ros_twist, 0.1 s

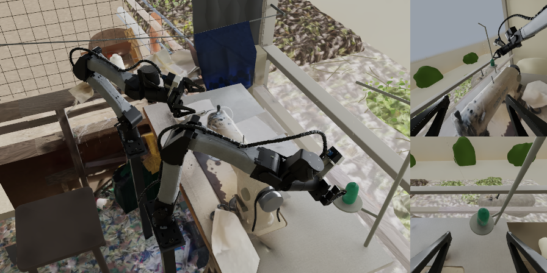R 460 -456 271, 92 2 -40, 1 -100 -1, 92. L 213 -9 325, 72 -69 9, -64 -70 -31, 93. Camera -159 -1008 1100, 28 69 -66, 93 -37 0

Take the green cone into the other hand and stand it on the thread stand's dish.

finished: true
